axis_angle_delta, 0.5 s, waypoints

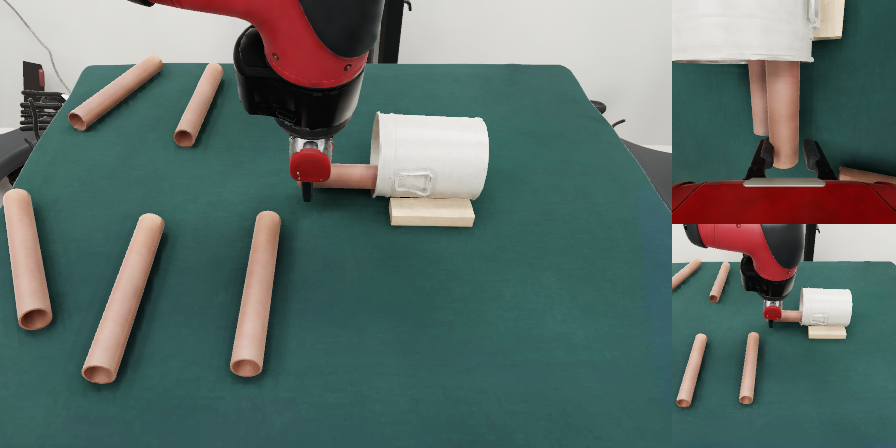R 592 -13 40, -31 0 -95, 95 -1 -31, 26. Camera 1063 0 404, -73 3 -68, 0 100 3

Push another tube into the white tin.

position: 0.1 1.0 -0.2; rotation: 0.68 -0.62 0.39 0.3; gripper: 1.4
